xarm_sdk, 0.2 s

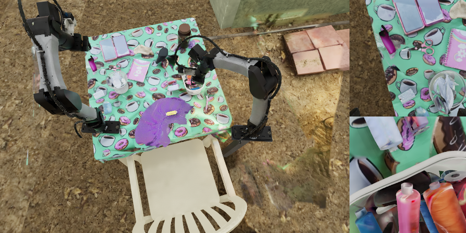R 262 -84 69, 5 28 -96, 99 -14 1, 25. L 276 446 301, 45 -1 -89, 2 -100 2, 93. Camera -308 -5 997, 36 1 -93, 4 -100 0
right.set_servo_cartesian([262.3, -84.5, 69.4, 179.6, -16.4, 81.9])
right.set_gripper_position(228)
left.set_servo_cartesian([275.6, 445.8, 301.0, 179.0, -26.6, 1.5])
left.set_gripper_position(850)

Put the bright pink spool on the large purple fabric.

right.set_servo_cartesian([262.6, -84.6, 52.1, 180.3, -15.1, 82.2])
right.set_gripper_position(238)
left.set_servo_cartesian([275.5, 445.7, 301.0, 179.0, -26.6, 1.5])
